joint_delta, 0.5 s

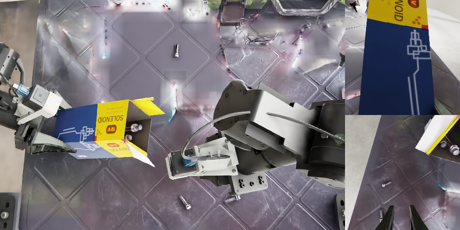R joints 71 81 53 -31 -16 -26, 71 -49 122, -9 56 -83, 98 19 1, 23. L joints -18 97 28 -20 73 76, 139 175 56, -29 -91 -30, -95 23 23, 56. Camera 1 -3 710, 25 1 -97, -1 -100 -1

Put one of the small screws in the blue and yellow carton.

R458396288651389438501 L500500500500500500496
